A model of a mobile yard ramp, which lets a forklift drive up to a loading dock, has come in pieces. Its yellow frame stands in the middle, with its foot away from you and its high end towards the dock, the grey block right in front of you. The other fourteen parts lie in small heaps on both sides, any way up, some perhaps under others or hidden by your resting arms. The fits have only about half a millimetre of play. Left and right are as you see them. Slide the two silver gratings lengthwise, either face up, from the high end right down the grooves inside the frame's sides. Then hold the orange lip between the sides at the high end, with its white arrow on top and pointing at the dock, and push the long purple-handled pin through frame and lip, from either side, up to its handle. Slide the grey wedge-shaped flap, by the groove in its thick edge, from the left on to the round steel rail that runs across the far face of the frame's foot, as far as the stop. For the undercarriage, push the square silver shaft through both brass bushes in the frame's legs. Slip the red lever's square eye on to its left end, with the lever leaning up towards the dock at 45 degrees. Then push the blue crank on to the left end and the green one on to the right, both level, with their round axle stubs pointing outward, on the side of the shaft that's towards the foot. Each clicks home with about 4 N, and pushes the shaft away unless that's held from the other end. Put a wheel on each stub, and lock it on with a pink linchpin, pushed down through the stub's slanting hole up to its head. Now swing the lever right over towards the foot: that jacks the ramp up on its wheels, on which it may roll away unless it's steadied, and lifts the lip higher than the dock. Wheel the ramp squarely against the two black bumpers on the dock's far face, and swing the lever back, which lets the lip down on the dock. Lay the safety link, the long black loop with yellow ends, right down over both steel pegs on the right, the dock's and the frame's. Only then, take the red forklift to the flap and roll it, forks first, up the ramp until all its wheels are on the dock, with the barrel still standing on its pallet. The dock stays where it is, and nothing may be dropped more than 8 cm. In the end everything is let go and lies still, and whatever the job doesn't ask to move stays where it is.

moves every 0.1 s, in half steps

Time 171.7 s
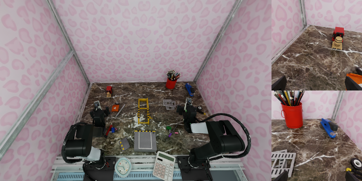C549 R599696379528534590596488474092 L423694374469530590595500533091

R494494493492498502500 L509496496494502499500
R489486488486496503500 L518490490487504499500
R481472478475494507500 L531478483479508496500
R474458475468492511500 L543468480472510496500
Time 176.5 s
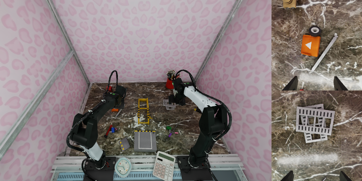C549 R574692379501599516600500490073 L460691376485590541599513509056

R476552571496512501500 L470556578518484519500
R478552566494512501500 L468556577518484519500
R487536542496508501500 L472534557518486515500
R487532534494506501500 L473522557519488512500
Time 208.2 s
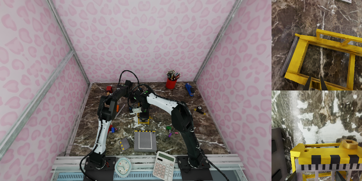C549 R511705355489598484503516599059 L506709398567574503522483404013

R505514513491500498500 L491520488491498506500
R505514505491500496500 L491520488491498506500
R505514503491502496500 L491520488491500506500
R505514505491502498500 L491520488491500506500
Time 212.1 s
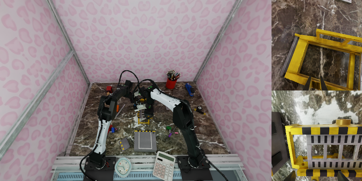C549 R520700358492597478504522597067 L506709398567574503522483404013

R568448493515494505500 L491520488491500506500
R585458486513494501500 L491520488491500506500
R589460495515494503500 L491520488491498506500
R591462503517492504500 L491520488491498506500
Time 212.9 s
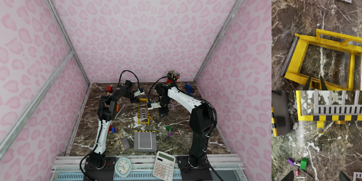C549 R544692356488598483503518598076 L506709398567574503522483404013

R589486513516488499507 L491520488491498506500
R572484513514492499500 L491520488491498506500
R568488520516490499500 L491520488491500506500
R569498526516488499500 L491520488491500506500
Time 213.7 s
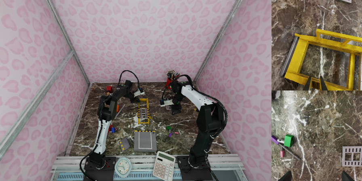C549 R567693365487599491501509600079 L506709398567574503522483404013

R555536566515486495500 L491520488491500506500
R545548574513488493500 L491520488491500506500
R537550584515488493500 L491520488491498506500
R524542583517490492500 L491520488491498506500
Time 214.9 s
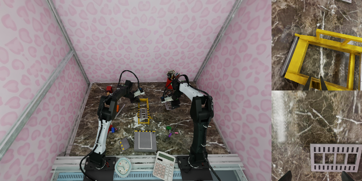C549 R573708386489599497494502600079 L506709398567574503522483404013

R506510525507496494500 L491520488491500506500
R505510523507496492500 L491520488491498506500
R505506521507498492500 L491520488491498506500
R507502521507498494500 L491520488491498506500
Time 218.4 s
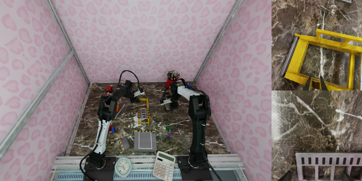C549 R574718389492600500493499600072 L506709398567574503522483404013

R498504498498502500465 L491520488491498506500
R498500500498502500480 L491520488491498506500
R498500500500500500488 L491520488491498506500
R498500500500500500488 L491520488491500506500
R498500500500500500488 L491520488491500506500
L491520488491500506500
L491520488491498506500
L491520488491498506500
L491520488491498506500
R498494500 L491520488491500506500
R498488500 L491520488491500506500
R498478500 L491520488491500506500
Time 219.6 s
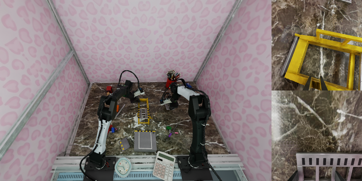C549 R574719389492600500493500600057 L506709398567574503522484404013

R498470500 L491520488491498506500
R500460502 L491520488491498506500
R503452505 L491520488491498506500
R503458505 L491520488491500506500
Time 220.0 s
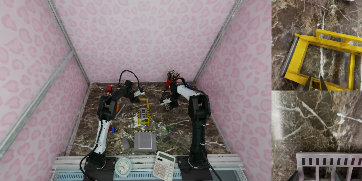C549 R573716388492600498492501600057 L506709398567574503522484404013

R505466503 L491520488491500506500
R505472503 L491520488491500506500
R503472505 L491520488491498506500
R504472507 L491520488491498506500
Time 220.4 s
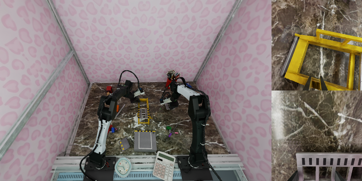C549 R573716388492600497492502600057 L506709398567574503522484404013

R504472507506502501490 L491520488491498506500
R504474509507502503490 L491520488491500506500
R504476507507502503490 L491520488491500506500
R504476507 L491520488491500506500
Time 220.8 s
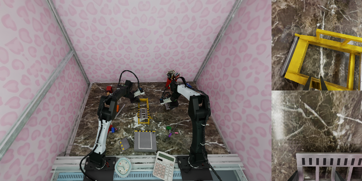C549 R573715388492600498492502600057 L506709398567574503522484404013

R501478506 L491520488491498506500
R501484506 L491518488491498506500
R503494503 L491520488491500506500
L491520488491500506500
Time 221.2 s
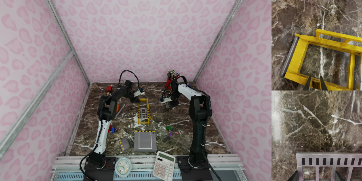C549 R573712389491600500492499600057 L506709398567574503522484404013

R502504500 L491520488491500506500
R502504500 L491520488491498506500
R500504500 L491518488491498506500
R500504500 L491520488491500506500
R500504500 L491520488491500506500
R500504500 L491520488491500506500
R500504500 L491520488491498506500
R500504500 L491520488491498506500
R500504500 L491520488491498506500
R498490482498500498490 L491520488491500506500
R497478466 L491520488491500506500
R492454434494502499490 L491520488491500506500
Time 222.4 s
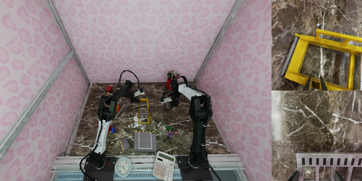C549 R573711387491600500493500600057 L506709398567574503522484404013

R488434408494504499490 L491518488491498506500
R477432403492504500490 L491520488491498506500
R469440402491504498490 L491520488491500506500
R465456407487504499490 L491520488491500506500
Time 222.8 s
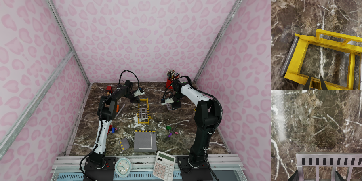C549 R570699375491600500495499600057 L506709398567574503522484404013

R476480425487504499490 L491518488491500506500
R474484428487504499490 L491520488491498506500
R469482425487506499490 L491520488491498506500
R459476413487506497490 L491520488491498506500
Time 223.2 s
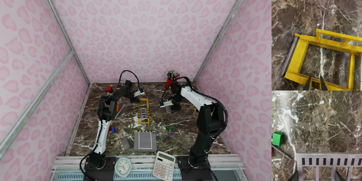C549 R566695366491600497497503600057 L506709398567574503522484404013

R466478428489504498490 L491520488491500506500
R464482428489506498490 L491520488491500506500
R461488427487506499490 L491520488491500506500
R453490416485508497490 L491520488491498506500
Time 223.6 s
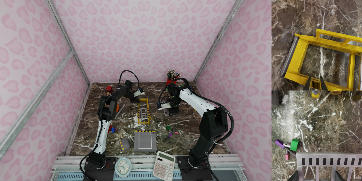C549 R559690356491599495498505600057 L506709398567574503522484404013

R462492430487506497490 L491520488491498506500
R459494433487508499490 L491520488491498506500
R456498432487508497490 L491518488491500506500
R445498424487508497490 L491520488491500506500
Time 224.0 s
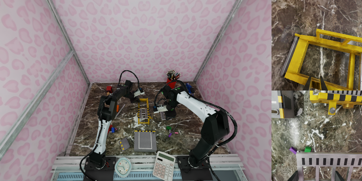C549 R551687348491599492499508600057 L506709398567574503522484404013

R455500436489506496490 L491520488491500506500
R454502440489508496490 L491520488491498506500
R450508441489510496490 L491520488491498506500
R439510436487510497490 L491520488491498506500
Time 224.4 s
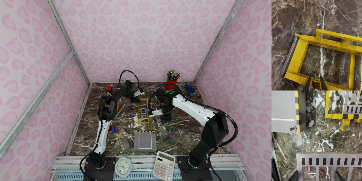C549 R542686340491599490501510599057 L506709398567574503522484404013

R451510445489508496490 L491520488491500506500
R451514451489508496490 L491520488491500506500
R443520455489510496490 L491520488491500506500
R430524452489508496490 L491520488491498506500
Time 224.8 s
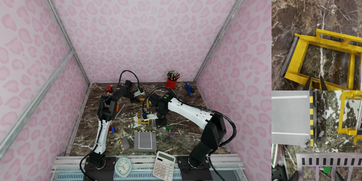C549 R533687332491599487503514599057 L506709398567574503522484404013

R439522464491506498490 L491520488491498506500
R433526476494508499490 L491520488491498506500
R431528482494510499490 L491520488491500506500
R424532482494508499490 L491520488491500506500
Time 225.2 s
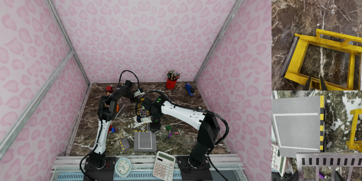C549 R524689327492598484505517598057 L506709398567574503522484404013

R435530481494506499490 L491520488491500506500
R447530491496506499490 L491518488491498506500
R455526500 L491520488491498506500
R458528503 L491520488491498506500
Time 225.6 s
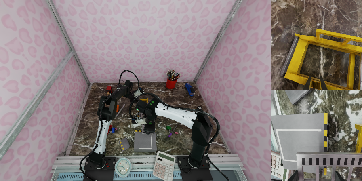C549 R516692326492598482507518598057 L506709398567574503522484404013

R461528500 L491520488491500506500
R467526499 L491520488491500506500
R473520500 L491520488491500506500
R479520505 L491520488491498506500
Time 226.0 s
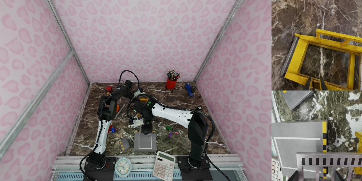C549 R513694326492598482508518598057 L506709398567574503522484404013

R483522508498500500490 L491520488491498506500
R484526510 L491520488491498506500
R485526514 L491520488491500506500
R486522509 L491520488491500506500
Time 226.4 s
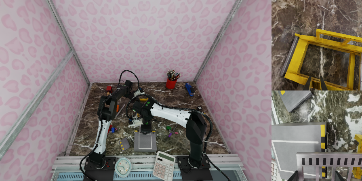C549 R512696327492598482508519598057 L506709398567574503522484404013

R488518509 L491520488491500506500
R491514504 L491520488491498506500
R491514504 L491520488491498506500
R491514504 L491520488491498506500
R491514504 L491520488491500506500
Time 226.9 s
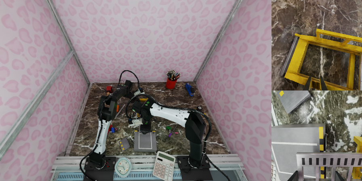C549 R511697327492598482508519598057 L506709398567574503522484404013

R493514504 L491520488491500506500
R496508501 L491520488491500506500
L491520488491498506500
L491520488491498506500
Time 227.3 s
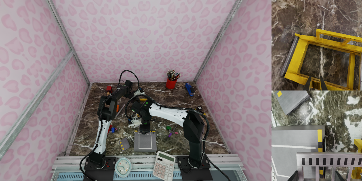C549 R510698328492598481508519598057 L506709398567574503522484404013

L491520488491500506500
L491520488491500506500
L491520488491500506500
L491520488491498506500
R502500502 L491520488491498506500
R505500503 L491520488491498506500
R505500505 L491520488491500506500
R505500505 L491520488491500506500
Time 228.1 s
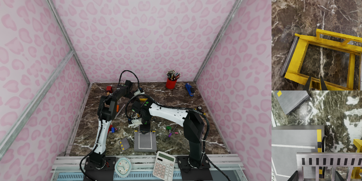C549 R511698328492598481508519598057 L506709398567574503522484404013

R503502505 L491520488491500506500
R501502506 L491520488491498506500
R502502508 L491520488491498506500
R502504508 L491520488491500506500
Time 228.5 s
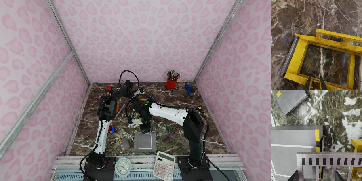C549 R511698329491598482508519598057 L506709398567574503522484404013

R503506503 L491520488491500506500
R503508503 L491520488491500506500
R503508505 L491520488491498506500
R501508506 L491520488491498506500
R501508506498500498490 L491520488491498506500
R500506508 L491520488491500506500
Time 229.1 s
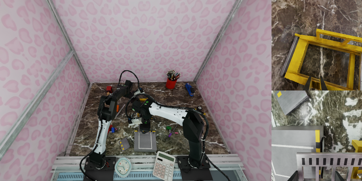C549 R510698329491598480507520598057 L506709398567574503522484404013

R502506508 L491520488491500506500
R502504510502498498490 L491520488491500506500
R505504511502496500490 L491518488491498506500
R505506513502494500490 L491520488491498506500
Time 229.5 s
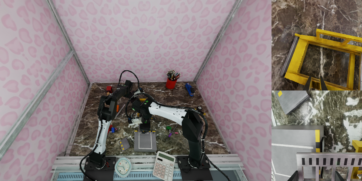C549 R511698329491597479506522597057 L506709398567574503522484404013

R507506515502494502490 L491520488491498506500
R508508519504494501490 L491520488491500506500
R506508517 L491520488491500506500
R505508515 L491520488491500506500
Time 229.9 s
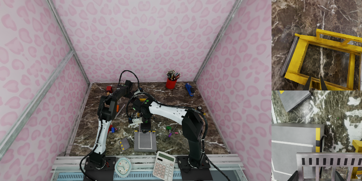C549 R511698329491597478503522597057 L506709398567574503522484404013

R505508513 L491520488491498506500
R505508513 L491520488491498506500
R505508513 L491520488491498506500
R505508513 L491520488491500506500
R505508513 L491520488491500506500
R505508513 L491520488491500506500
R503508512 L491520488491498506500
R503508512 L491520488491498506500
R503506512 L491520488491498506500
R500504510 L491520488491500506500
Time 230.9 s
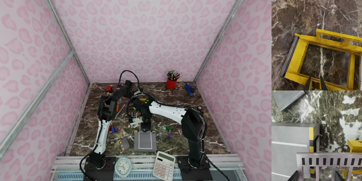C549 R512700332492598481503520598057 L506709398567574503522484404013

R501498496 L491520488491500506500
R501494485 L491520488491500506500
R501494485 L491520488491498504500
R501494485 L491520488491498504500
R501492487 L491520488491498506500
R500500500496500501506 L491520488491500506500
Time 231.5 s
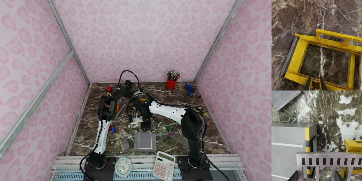C549 R512700333492598482503518598057 L506709398567574503522484404013

R501506512 L491520488491500506500
R501508522496500501508 L491520488491500504500
R498512529 L491520488491498504500
R497514535 L491520488491498506500
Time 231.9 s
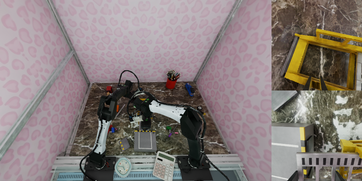C549 R512701336491598482503519598057 L506709398567574503522484404013

R498514537 L491520488491500506500
R498516539 L491518488491500504500
R500520545 L491518488491500504500
R500520547 L491518488491498506500
